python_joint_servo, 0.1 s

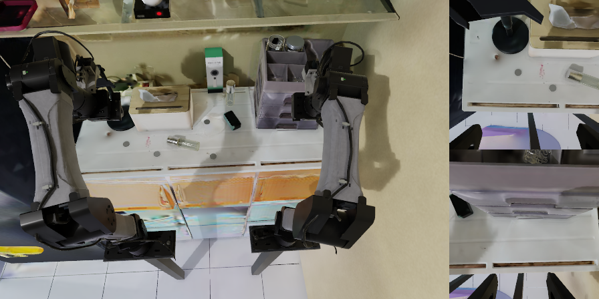R joints -15 71 84 -73 -7 -11, 278 -270 216, 50 0 -86, -3 -100 -2, 50. L joints 14 77 99 -85 7 10, 273 269 250, 45 -1 -89, 3 -100 3, 92. Camera -178 -23 779, 52 -3 -85, -6 -100 0
right.servo_j([-0.257, 1.238, 1.463, -1.271, -0.114, -0.185])
right.gripper.move(0.050)
left.servo_j([0.236, 1.347, 1.726, -1.488, 0.125, 0.177])
left.gripper.move(0.092)

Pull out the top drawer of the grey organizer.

right.servo_j([-0.308, 1.059, 1.152, -0.837, -0.187, -0.175])
right.gripper.move(0.046)
